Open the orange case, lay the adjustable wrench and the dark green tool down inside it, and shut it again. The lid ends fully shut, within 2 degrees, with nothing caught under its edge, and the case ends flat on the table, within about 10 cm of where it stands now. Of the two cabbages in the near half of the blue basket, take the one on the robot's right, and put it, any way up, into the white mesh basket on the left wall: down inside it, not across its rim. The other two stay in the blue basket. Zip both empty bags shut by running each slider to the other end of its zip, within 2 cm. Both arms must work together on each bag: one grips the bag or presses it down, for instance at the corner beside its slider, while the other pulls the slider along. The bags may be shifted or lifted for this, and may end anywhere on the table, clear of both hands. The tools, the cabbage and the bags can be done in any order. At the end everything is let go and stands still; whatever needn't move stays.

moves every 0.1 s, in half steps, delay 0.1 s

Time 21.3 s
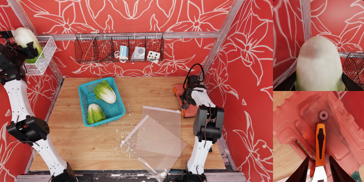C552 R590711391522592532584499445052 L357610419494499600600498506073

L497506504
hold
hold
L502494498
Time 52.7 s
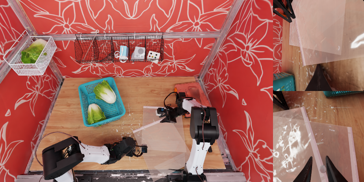C552 R538720362432574500494495600034 L496725328544570556501562422000

R487472504506500511500 L513496518509500493500
R491482503503500509500 L512502516509500495500
R496492501 L508508513507500495500
L504506511505500497500
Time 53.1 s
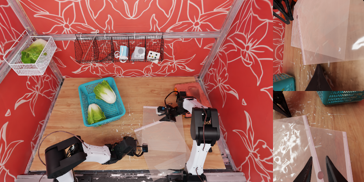C552 R536717362428570502495492600034 L498725329546568558502564423000

L501508508
L499508506
L499508506
L497508506
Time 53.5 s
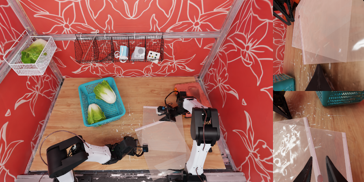C552 R536716362428569502495492600034 L499725329547566558504565424000

L497508506
L497508506
L497508506
L497508506
L497508506
L497508506
L497508506
L497508506
L497508506
L497486504
L500466502
L510458516
L523448534
L542450557507498497500
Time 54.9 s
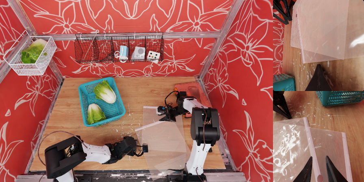C552 R536716362428569502495492600034 L498725329545570556500562422000

L555452577511498492500
L555466573514498488500
L546480558516500486500
L532494539516500486500
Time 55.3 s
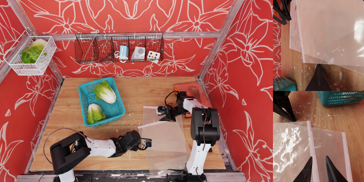C552 R536716362428569502495492600034 L502726335542572554500560420000

L524506530514500490500
L516506525511500492500
L500500500500500500500
L500500500
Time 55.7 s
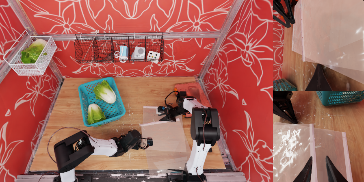C552 R536716362428569502495492600034 L505726337545569557502563422000

L496500497
L496500499
L496500497
L496500497
L496500497
L496500497
L496500497
L491488491
L486476486
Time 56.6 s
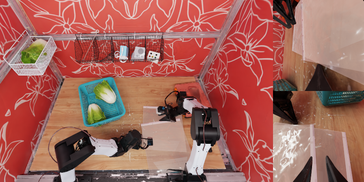C552 R536716362428569502495492600034 L505726337546568557502563422000

L483462481
L482448483
L497416495507498495500
L513386510509498491500
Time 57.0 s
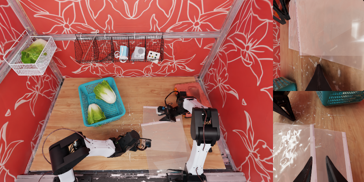C552 R536716362428569502495492600034 L500726333541575552497558419000

L541372533515496484500
L556372543520496475500
L576368558523496469500
L585388566523496469500
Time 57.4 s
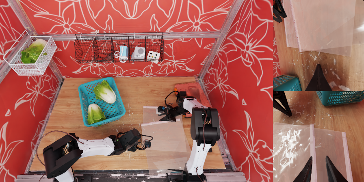C552 R536716362428569502495492600034 L498722331535581548492553416000

L581394563523496467500
L586410570525496467500
L567422561523496471500
L573430566525496471500
